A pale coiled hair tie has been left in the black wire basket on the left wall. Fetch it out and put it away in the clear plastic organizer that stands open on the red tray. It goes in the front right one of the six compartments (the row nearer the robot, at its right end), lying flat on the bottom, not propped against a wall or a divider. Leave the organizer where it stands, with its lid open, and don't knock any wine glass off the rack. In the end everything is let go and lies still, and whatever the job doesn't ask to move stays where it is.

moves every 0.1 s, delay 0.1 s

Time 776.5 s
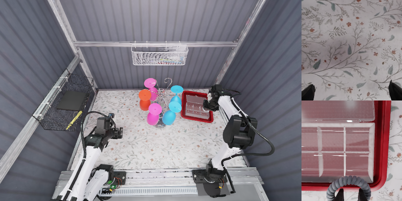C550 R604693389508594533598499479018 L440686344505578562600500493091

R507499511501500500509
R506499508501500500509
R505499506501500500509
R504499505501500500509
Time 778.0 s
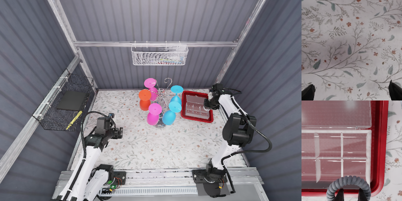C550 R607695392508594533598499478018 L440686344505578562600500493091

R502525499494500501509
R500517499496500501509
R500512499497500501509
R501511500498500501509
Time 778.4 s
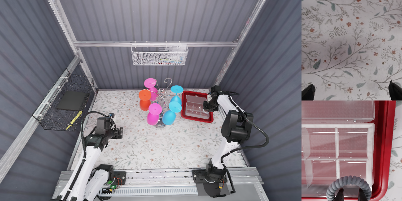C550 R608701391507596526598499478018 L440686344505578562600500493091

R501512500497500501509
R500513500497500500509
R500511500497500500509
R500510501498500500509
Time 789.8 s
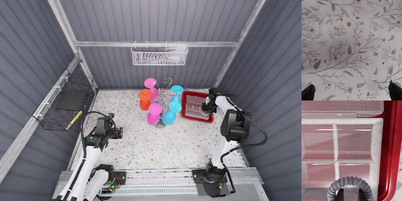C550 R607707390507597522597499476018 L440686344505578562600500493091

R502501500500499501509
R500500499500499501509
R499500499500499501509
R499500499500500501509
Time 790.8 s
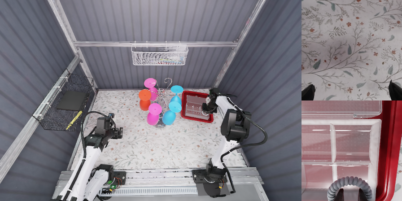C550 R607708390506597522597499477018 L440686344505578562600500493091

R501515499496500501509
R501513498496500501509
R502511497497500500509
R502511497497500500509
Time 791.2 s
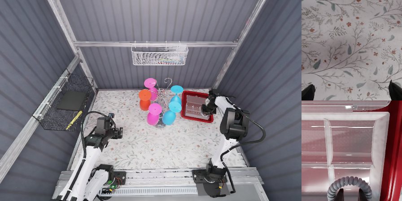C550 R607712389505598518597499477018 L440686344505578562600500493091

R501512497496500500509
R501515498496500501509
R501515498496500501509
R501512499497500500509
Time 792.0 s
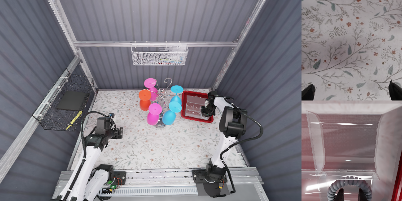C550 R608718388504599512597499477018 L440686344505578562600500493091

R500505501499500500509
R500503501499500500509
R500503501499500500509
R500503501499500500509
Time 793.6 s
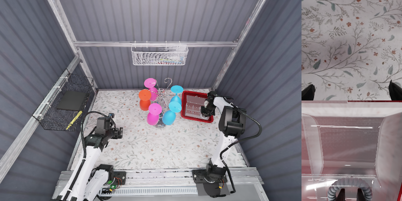C550 R608719389504599512597499477014 L440686344505578562600500493091

hold
R500502499
R500502499
R500502499
hold
hold
R500502499
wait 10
R500493499501500499500
R500485500503500499500
R500473501507500499500
R500460502510500498500
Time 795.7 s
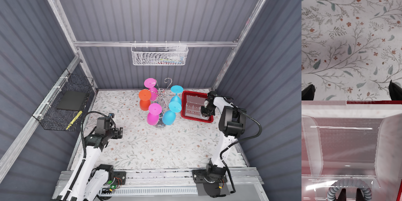C550 R608719389504599513597499477012 L440686344505578562600500493091

R500445502513500497500
R500432503516500497500
R499424501518500497540
R498425497517500497540
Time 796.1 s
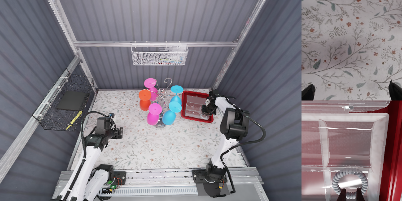C550 R608711389505598520597499477021 L440686344505578562600500493091

R495434487515500496540
R492442478513500496540
R494456480510500497531
R496465491508500497512
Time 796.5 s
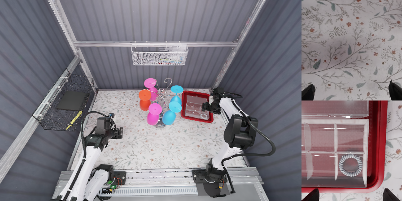C550 R607696384508594532597500477091 L440686344505578562600500493091

R498474499506501498500
R498479500505501498500
R498479500505500498500
R498479500504500498500
R498480500504500498500
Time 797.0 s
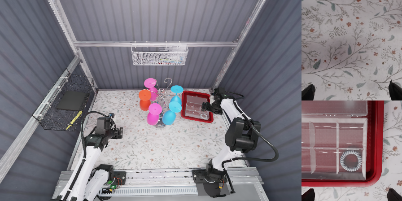C550 R607694384508594534597500477091 L440686344505578562600500493091

R500482499504501498500
R501486500503501499500
R501492500
R501498501
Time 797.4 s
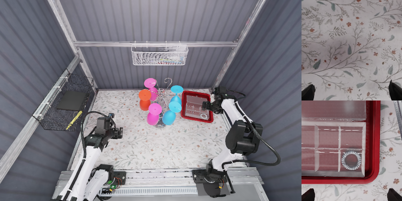C550 R607690384510592537597499477091 L440686344505578562600500493091

hold
hold
hold
hold
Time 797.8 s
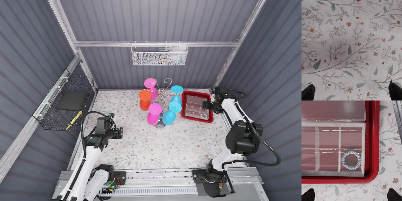C550 R607689384510592537597499477091 L440686344505578562600500493091

hold
hold
hold
hold
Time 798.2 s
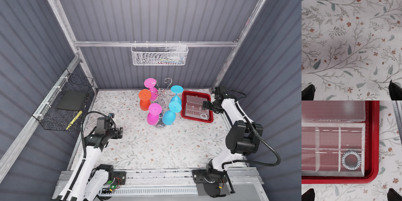C550 R607689384510592537597499477091 L440686344505578562600500493091

hold
hold
hold
hold
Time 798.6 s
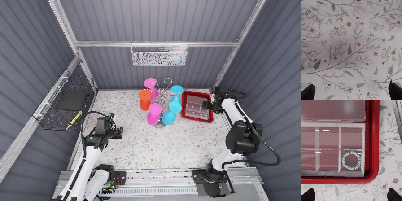C550 R607689384510592537597499477091 L440686344505578562600500493091

hold
hold
hold
hold
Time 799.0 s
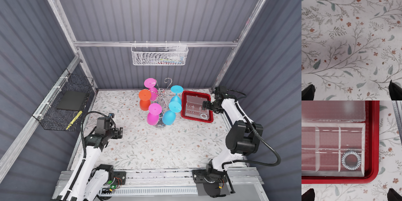C550 R607689384510592537597499477091 L440686344505578562600500493091

done
